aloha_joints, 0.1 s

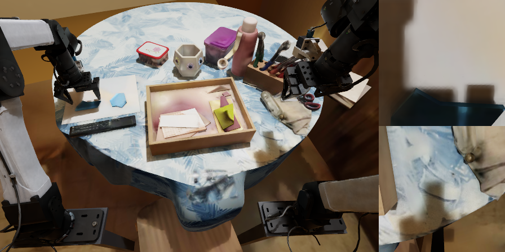R joints 0 77 78 -79 0 -5, 255 -310 200, 21 1 -98, 7 -100 1, 88. L joints 6 125 99 -65 0 -7, 413 352 36, -1 0 -100, 22 -98 -1, 94. Camera -86 -1 547, 58 -4 -81, -4 -100 2
[0.096, 2.178, 1.728, -1.134, -0.003, -0.122, 0.99, -0.004, 1.343, 1.365, -1.385, -0.008, -0.079, 0.93]

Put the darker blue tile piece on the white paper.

[0.103, 1.984, 1.695, -1.226, -0.003, -0.095, 1.00, -0.004, 1.343, 1.365, -1.385, -0.008, -0.079, 0.93]
